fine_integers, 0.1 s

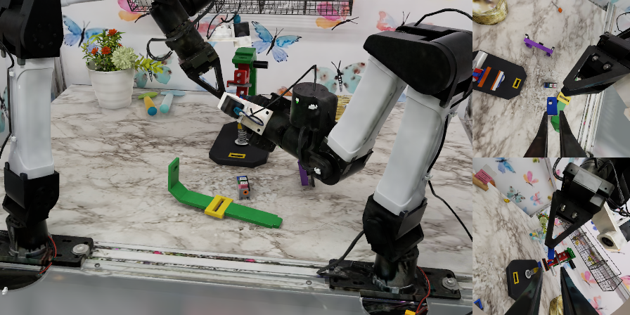R 247 -34 193, 72 70 5, 34 -41 85, 25. L 270 17 212, -3 -54 -84, -93 -29 22, 13. Camera -722 -154 617, 87 12 -48, 14 -99 0
24730,-3389,19293,12823,15957,21458,2516,26978,1684,21164,21610,-14954,4042,1305

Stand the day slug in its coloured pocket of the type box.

26598,-6248,19513,12832,15958,21450,2460,27103,1482,21193,21275,-16540,3945,0
